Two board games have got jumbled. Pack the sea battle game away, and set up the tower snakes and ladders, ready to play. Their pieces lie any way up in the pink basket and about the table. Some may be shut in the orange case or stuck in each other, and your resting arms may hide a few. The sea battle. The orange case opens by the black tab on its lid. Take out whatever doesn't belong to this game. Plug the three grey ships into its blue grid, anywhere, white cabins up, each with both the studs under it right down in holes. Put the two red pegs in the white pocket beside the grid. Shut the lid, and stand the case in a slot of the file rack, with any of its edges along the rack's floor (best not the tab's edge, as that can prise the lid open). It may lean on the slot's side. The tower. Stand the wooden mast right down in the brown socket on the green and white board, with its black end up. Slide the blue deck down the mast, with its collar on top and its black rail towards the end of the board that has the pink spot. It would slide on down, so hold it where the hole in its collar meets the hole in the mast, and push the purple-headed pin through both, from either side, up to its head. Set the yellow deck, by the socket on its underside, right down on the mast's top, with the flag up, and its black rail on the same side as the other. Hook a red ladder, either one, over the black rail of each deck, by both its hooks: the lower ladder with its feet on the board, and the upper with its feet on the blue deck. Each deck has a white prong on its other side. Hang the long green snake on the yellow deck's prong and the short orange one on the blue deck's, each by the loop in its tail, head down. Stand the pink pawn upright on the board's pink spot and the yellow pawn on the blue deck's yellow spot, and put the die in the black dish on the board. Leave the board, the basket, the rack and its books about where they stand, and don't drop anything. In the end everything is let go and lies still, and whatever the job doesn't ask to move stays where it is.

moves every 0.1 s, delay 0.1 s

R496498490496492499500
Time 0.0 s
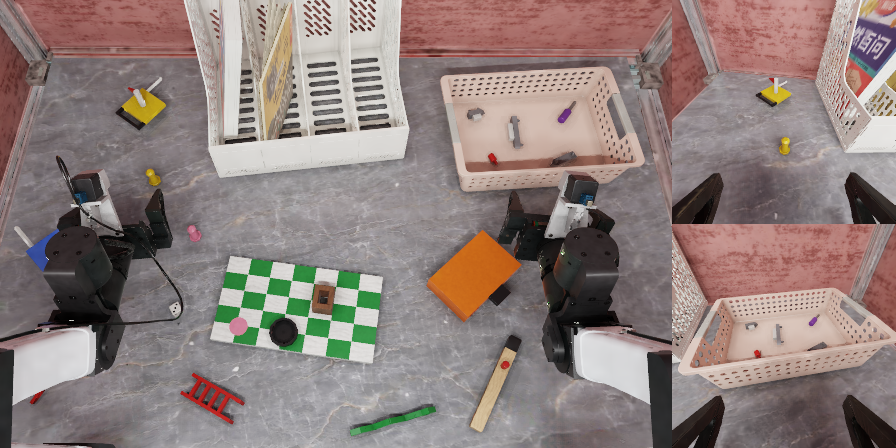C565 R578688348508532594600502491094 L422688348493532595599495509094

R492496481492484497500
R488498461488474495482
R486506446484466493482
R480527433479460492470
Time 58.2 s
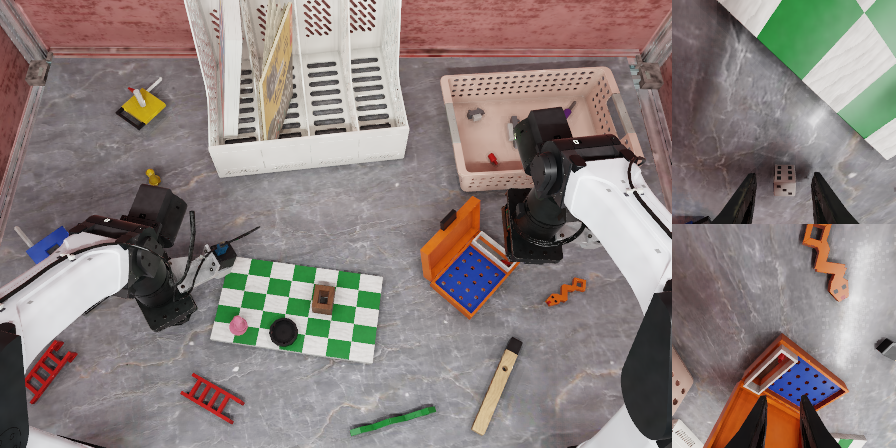C565 R566695330497600501497501400025 L439711311499600500555500416042

L500499500500500500460
L500499500500500500478
L500499500500500500486
L500499500500500500486
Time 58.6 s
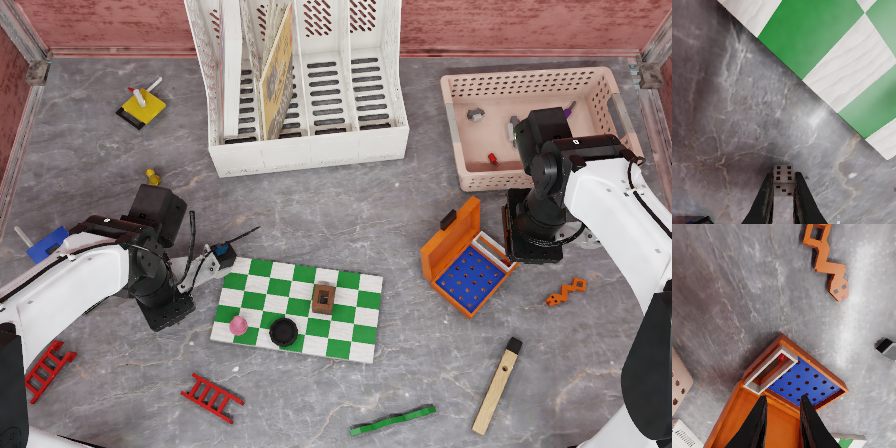C565 R566695330497600501497501400025 L439711311499600500555500416015

L500499500500500500486
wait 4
L500486498499501500490
L499472497
L513451497499508500490
L528436497501516500490
L549445490500525500490
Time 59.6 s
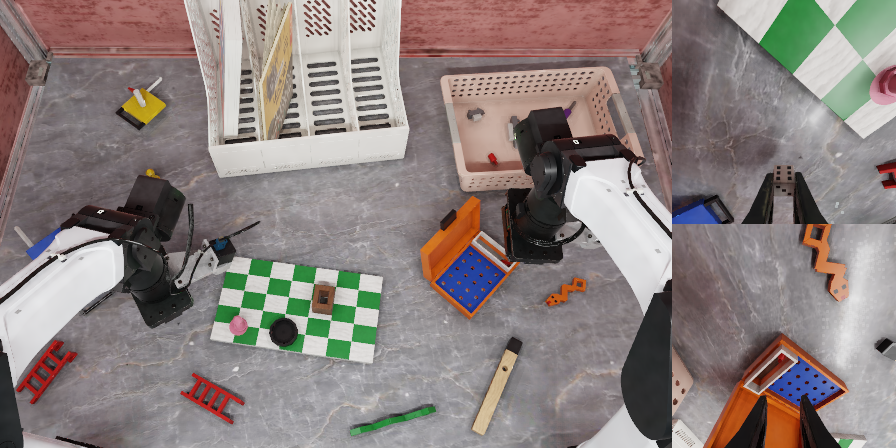C565 R566695330497600501497501400025 L443700312500600501550501413015

L559461481498530501490
L563485476496534502490
L565500478496534503490
L562518484496533503490
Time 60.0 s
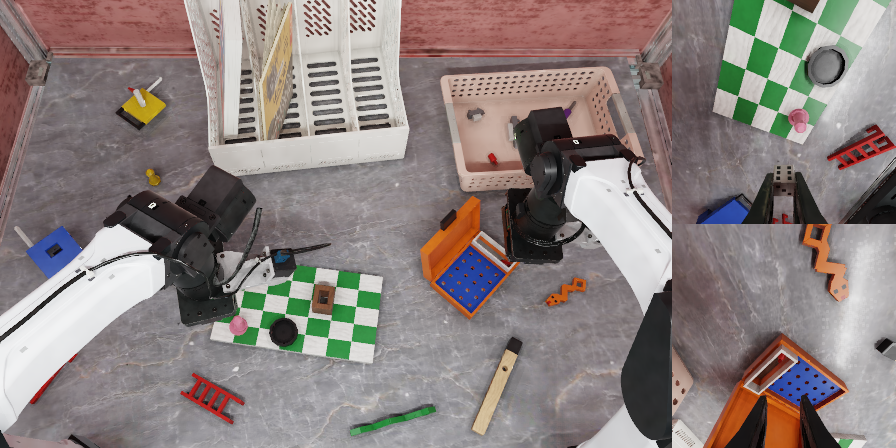C565 R566695330497600501497501400025 L466690306500600502516502401015

L559528488498531503490
L540531496500523501490
L525530502501515499490
L512519507502508498490
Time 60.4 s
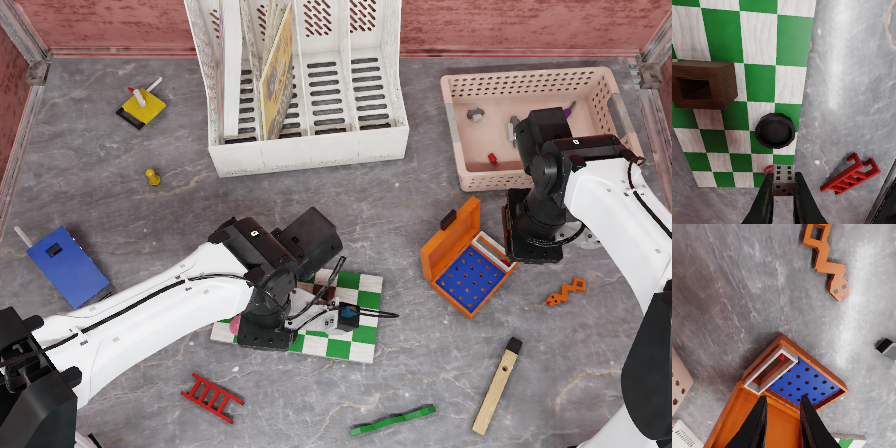C565 R566695330497600501497501400025 L481699300497600499489498401015

L505513506501504499490
L502508504501503499490
L501507503
L500507502
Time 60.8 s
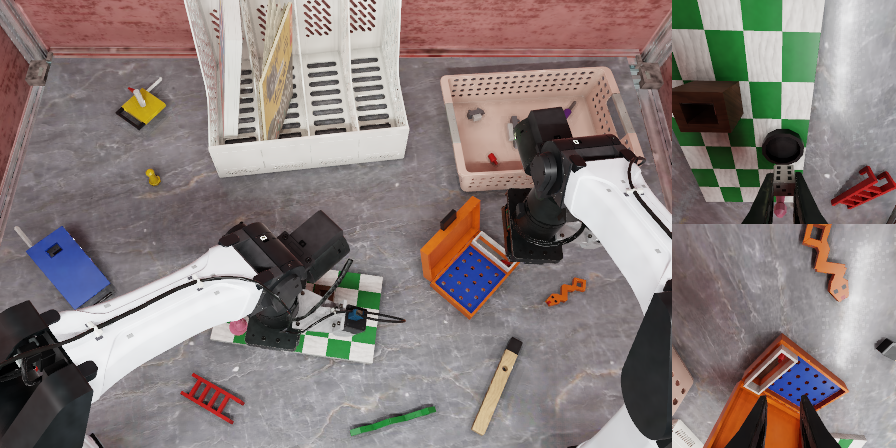C565 R566695330497600501497501400025 L482701301498600500488500401015

L500505502
L500505502
L499504501
L499503500
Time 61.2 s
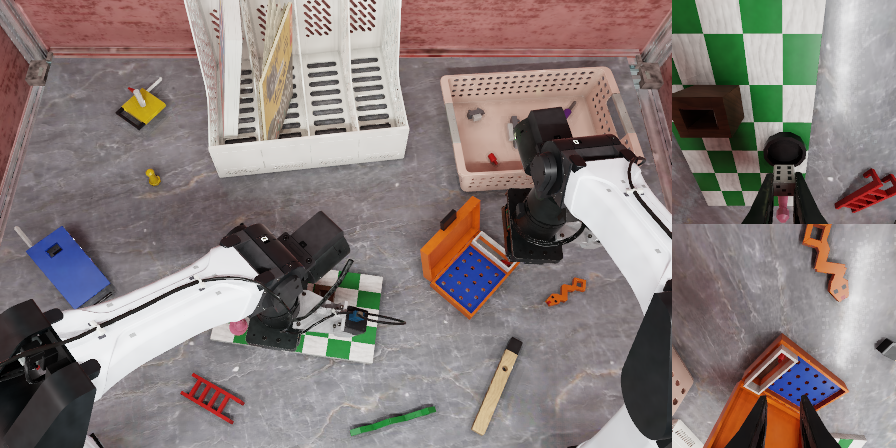C565 R566695330497600501497501400025 L482702302498600500486500401015

hold
hold
hold
L499507500
L499513500
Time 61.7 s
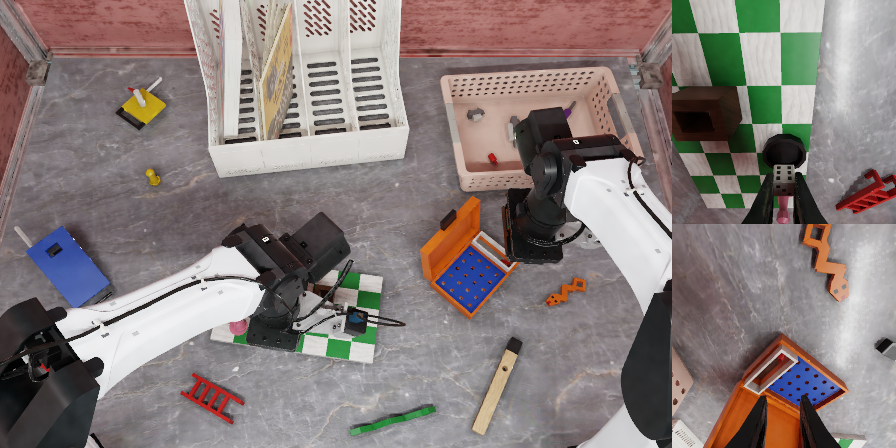C565 R566695330497600501497501400025 L482702302498600500485500401015

L499516500
L500516501499499500490
L502509503
L503504503
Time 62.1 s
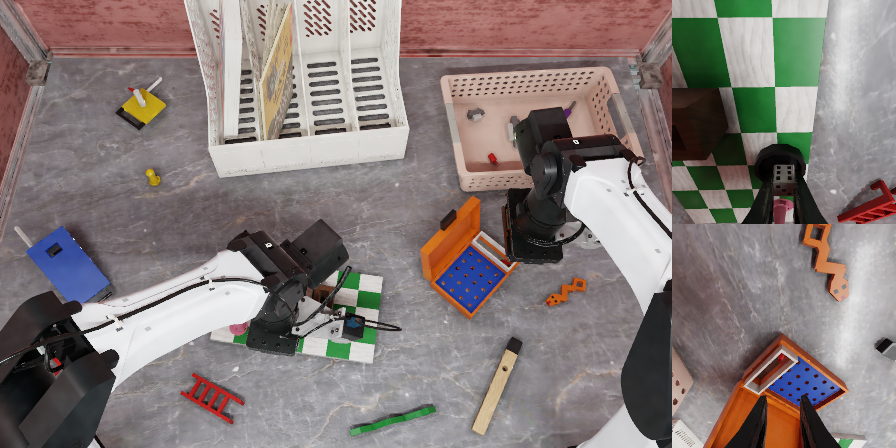C565 R566695330497600501497501400025 L481708301497600499486498401015

L503500501
L502499500
hold
hold
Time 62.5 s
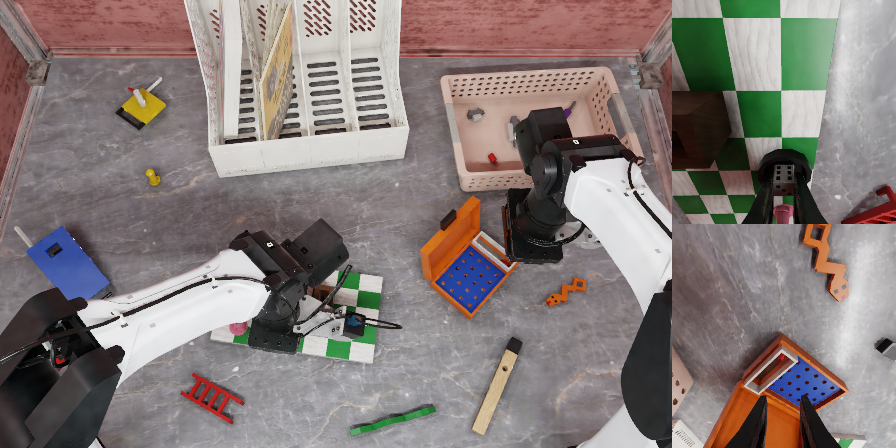C565 R566695330497600501497501400025 L481708302497600499486499401014

L501499499500500500515
L501499499500500500515
L501499499500500500513
hold
hold
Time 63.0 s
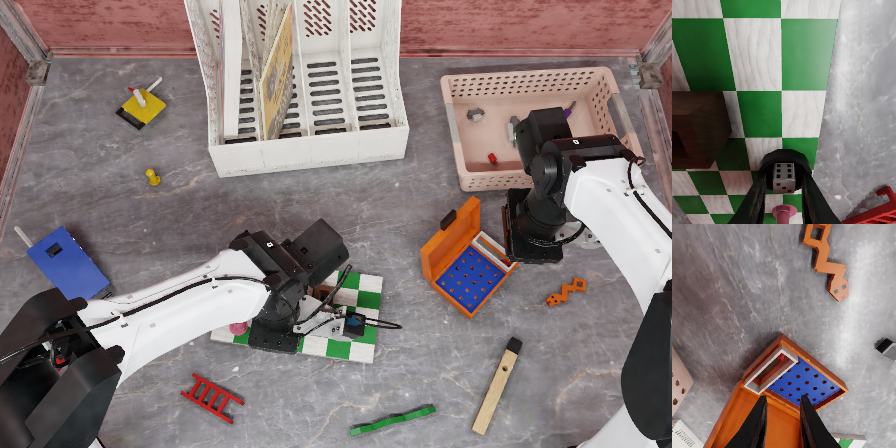C565 R566695330497600501497501400025 L481708302497600499486499401027

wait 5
R501486510503490500500 L499487500
R502473520506480500500 L499474499
R504463536510468498500 L497459501501495499500
R506463543512461496500 L497447504503491496500
R508475545510457493506 L486443505506481494500
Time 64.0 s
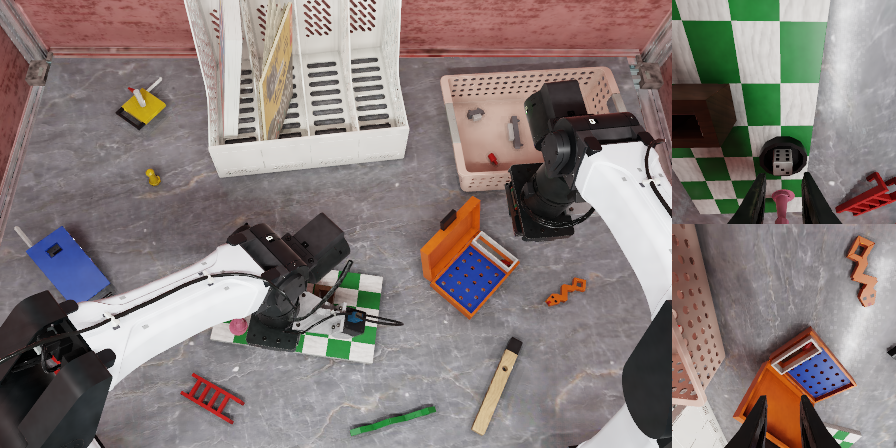C565 R566683341496599514519515403025 L481700302498600500488499401027

R510486545509455491506 L476445506507472492500
R512495548510454488508 L473462505506470492500
R512498550511453487505 L476478504505472493500
R512504554513453485506 L485493500502481496500
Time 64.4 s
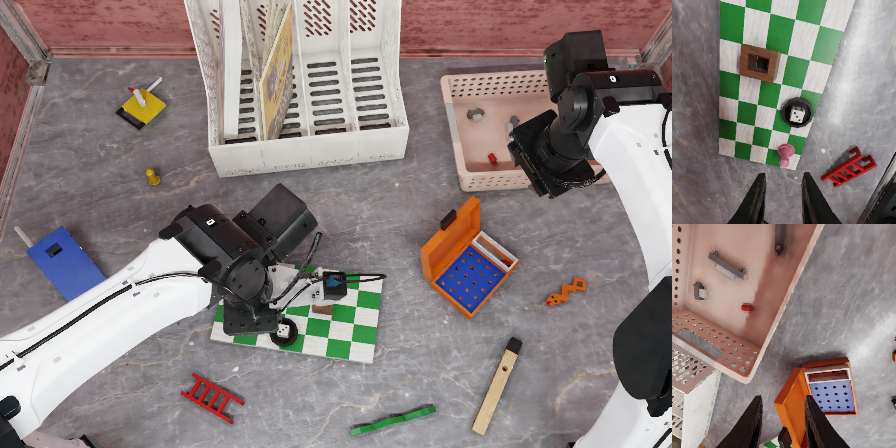C565 R569678355496597523558521422035 L475686305505599509514508401027

R512507560515454483500 L492500499500489498500
R513516563516455481500 L498499500501494498500
R514522566517455480500 L499498501501497498500
R515534564518458479500 L499498501501498498500
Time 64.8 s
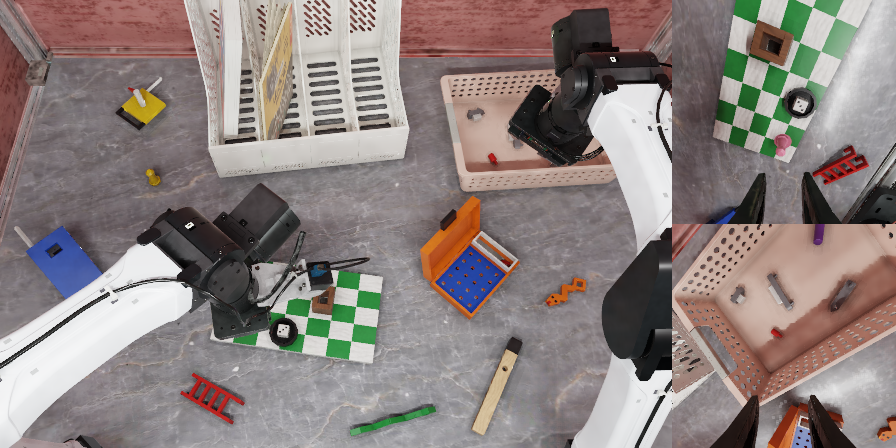C565 R573682370497594534588519456038 L472687304504600507522506403027

R515543563518460478500 L500497501501498498500
R511548550516467480500 L500497501
R508552538513473483500 L501498501
R505537524509482488500 L501499501
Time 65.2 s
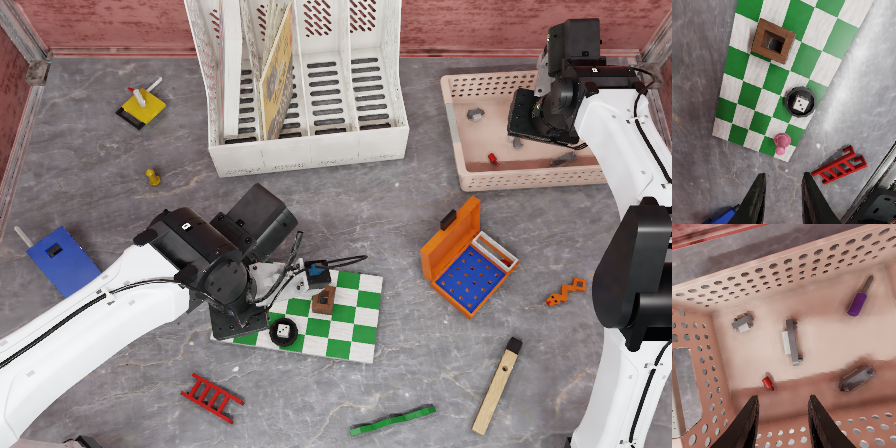C565 R576696383499590543599506490038 L472686304505600508524507403027

R504518520508489493500
R503504517507494496500
R503502513506497497500
R502504510504499498500
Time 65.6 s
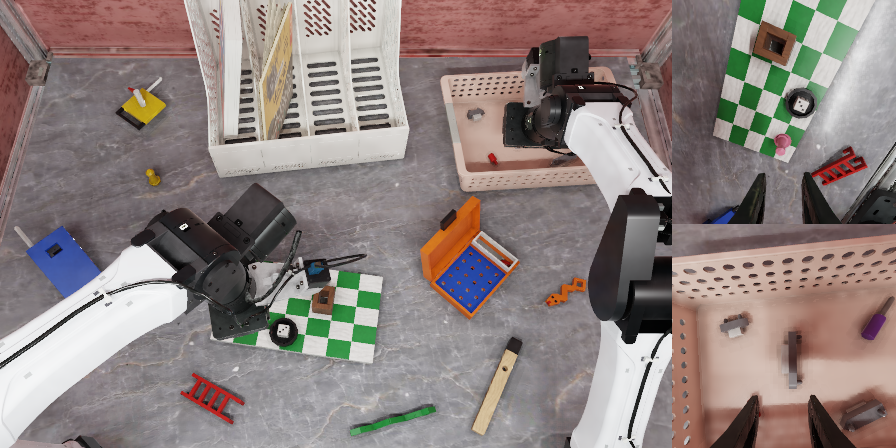C565 R576700386499588547600501499038 L472686304506599508524507403027

R502505508503499499500
R501506505
R501508502
R501507500
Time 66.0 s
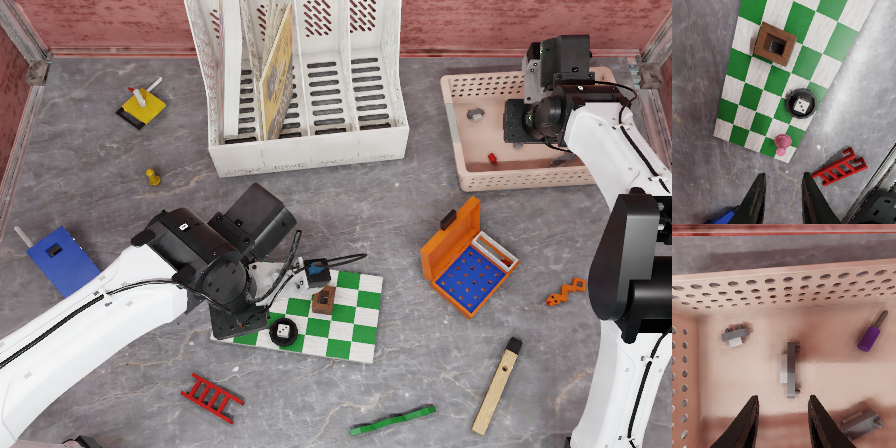C565 R577700388500586550600500500038 L472686304506599509524507403027

R501506499
R500502499
hold
hold
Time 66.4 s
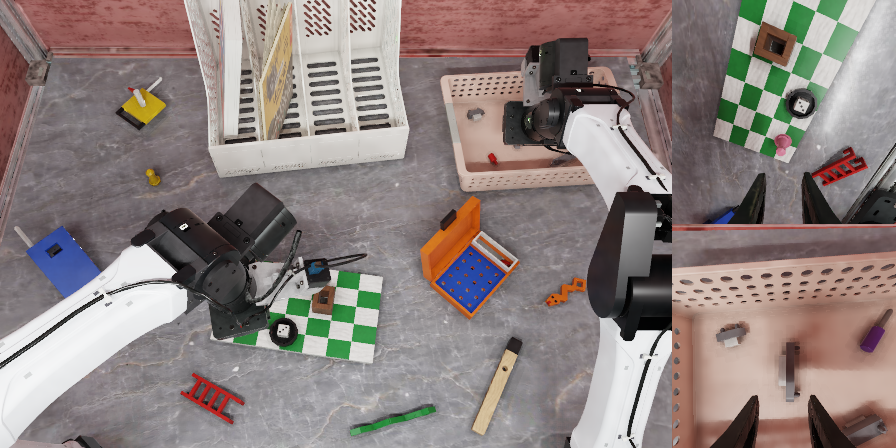C565 R577701388500587550600500500038 L472686304506599509524507403027

hold
R500509503
R502518507499501500500
R502523510
R502521511
R502510515
R501501519505501500500
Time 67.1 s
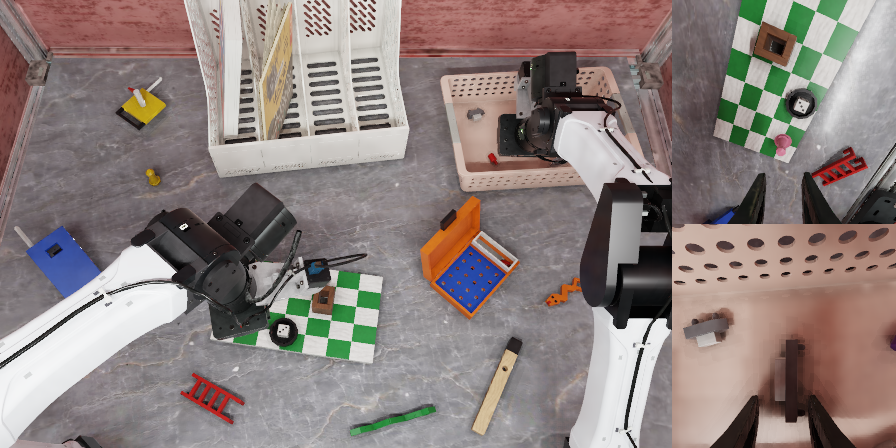C565 R577711388500589546600500500038 L472686304506599509524507403027

R501500515504501500500
R501499510503501500500
R501499506
R501499504
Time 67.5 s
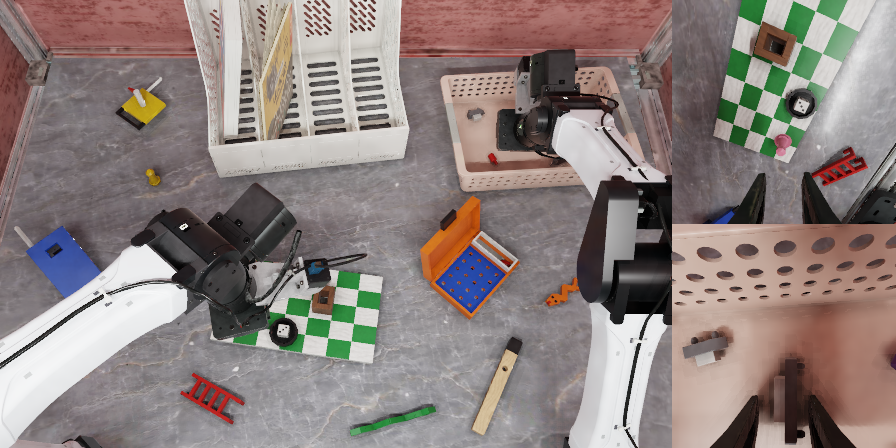C565 R577711391500587549600500500038 L472686304506599509524507403027

R501499504
R501499504
R501499503
R500499502
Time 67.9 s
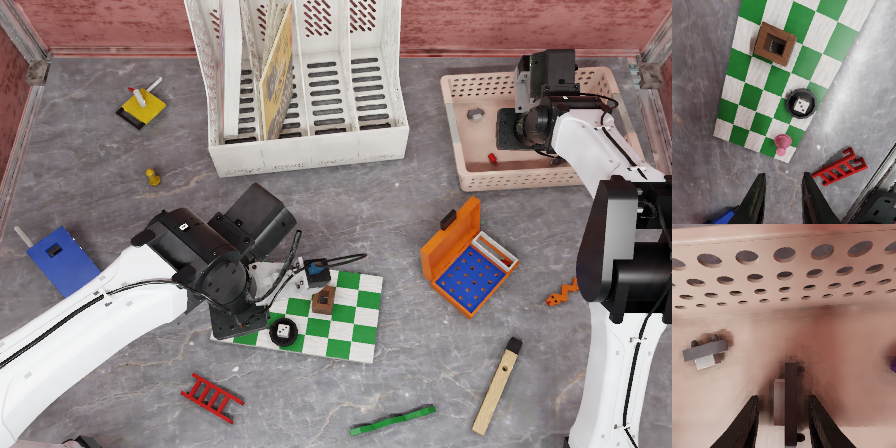C565 R577711392500587549600500500038 L472686304506599509524507403027

hold
hold
R500499500500501500462
R500499500500500500462
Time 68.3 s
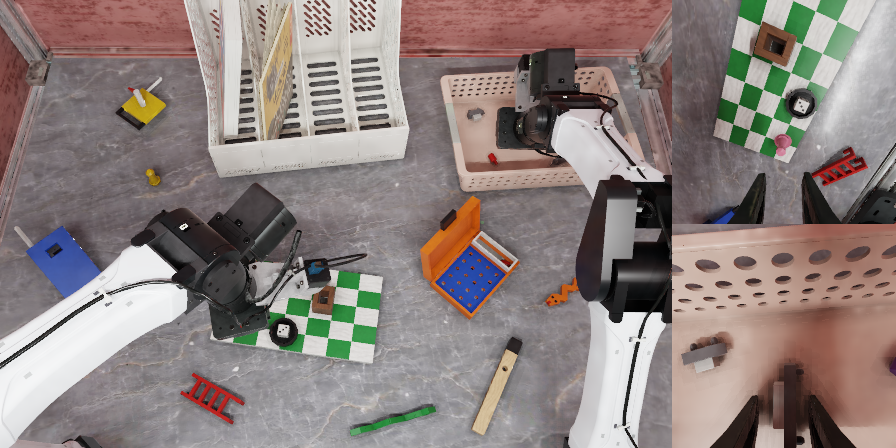C565 R577711392500587549600500500018 L472686304506599509524507403027

R500499500500500500484
R500499500500500500486
R500500500500500500486
R500499500500500500486
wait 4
R498487498499499501490 L505484505505499490500
R497474497 L509468510509498480500
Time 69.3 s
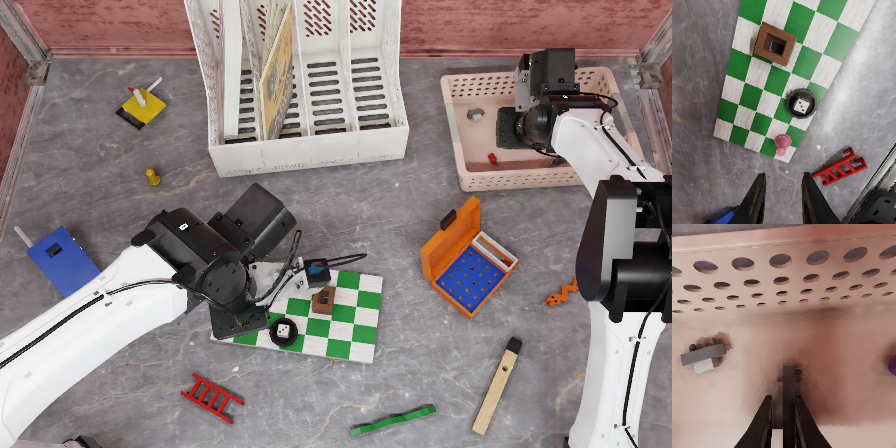C565 R578711392500587549600500499016 L472686304507599509524507403027

R482455487498495510490 L514453517515496468512
R467441475497491519490 L518444522519496461512
R452432462496488526490 L523446525520497458518
R442424457497486529490 L527448528520498456513
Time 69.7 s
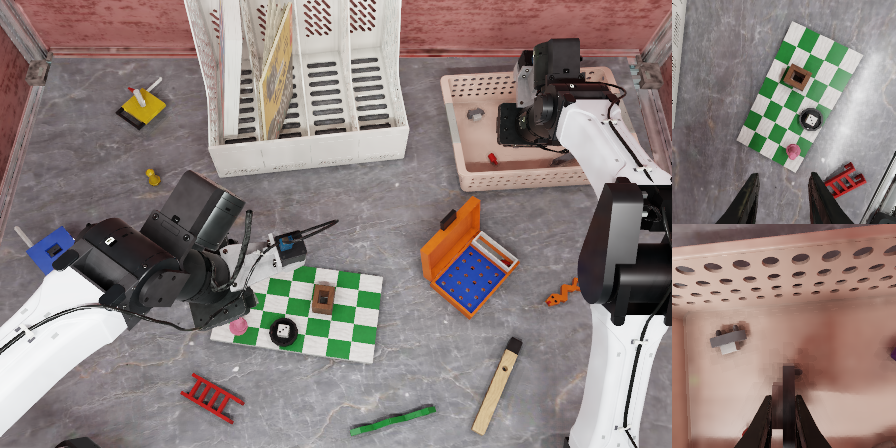C565 R572703387489589543599511503016 L473672309536589526535513407043

R436427452497486531490 L530449531521499455519
R432440445495485532490 L532446533523498454514
R428451441492484532490 L534446533523498455511
R425454440492483533490 L534444533524498456505
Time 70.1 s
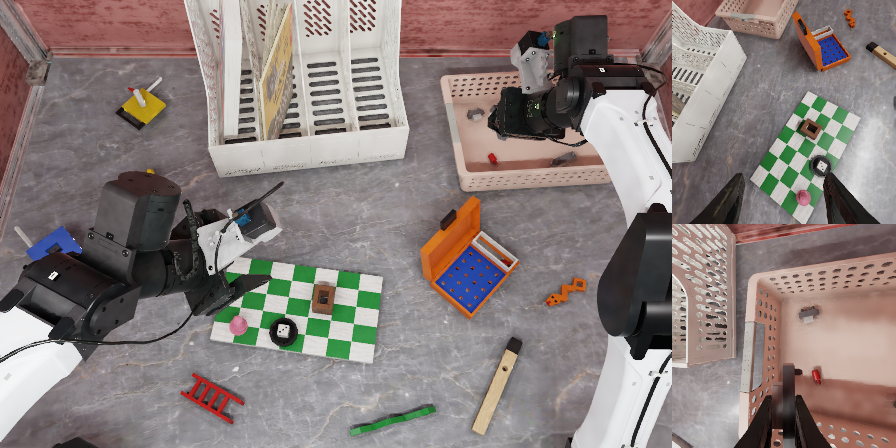C565 R558684376461583539592537512016 L478664317565564542546512412062

R424451441494483533490 L532447532522499461500
R426447441495484533490 L529448530521499465500
R426445443495484533490 L526454526518499470500
R427444445496484533490 L524463522515499475500
